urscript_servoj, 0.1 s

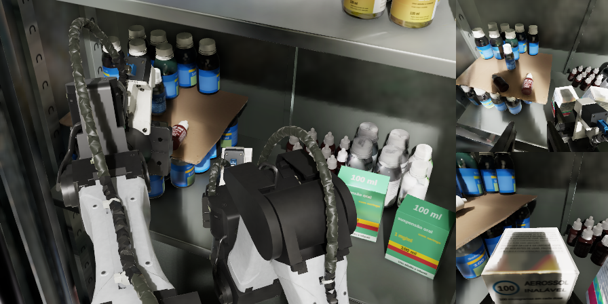R joints 45 127 49 73 25 2, 410 191 66, 94 34 -8, 35 -94 1, 50. L joints 40 51 42 -16 25 11, 283 268 233, 90 20 -38, 21 -98 1, 35. Camera -271 -94 709, 72 32 -62, 40 -92 0
servoj([0.7932, 2.2143, 0.8524, 1.2748, 0.4417, 0.0288]) # right
rq_move(118) # right
servoj([0.6908, 0.8820, 0.7253, -0.2755, 0.4394, 0.1871]) # left
rq_move(160) # left

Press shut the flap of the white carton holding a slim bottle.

servoj([0.7956, 2.2490, 0.8601, 1.3231, 0.5022, 0.0471]) # right
rq_move(138) # right
servoj([0.6904, 0.8798, 0.7261, -0.2758, 0.4390, 0.1865]) # left
